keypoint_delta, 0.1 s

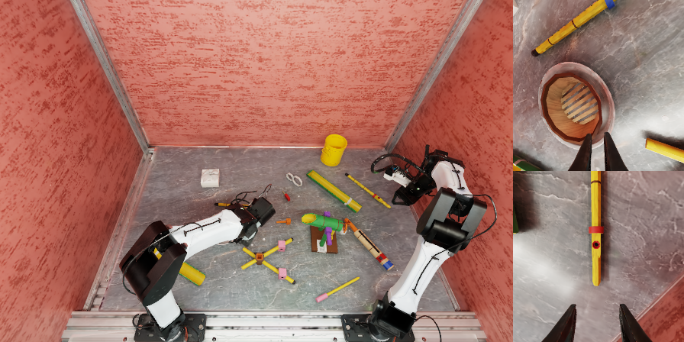R 546 810 528, -16 97 18, 79 2 62, 37. L -64 811 394, -21 89 40, 83 38 -40, 13. Camera 883, 1 77 63, 100 -1 0

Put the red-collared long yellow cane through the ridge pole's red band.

R500502499503501503496501498 L500500500496498502504501498
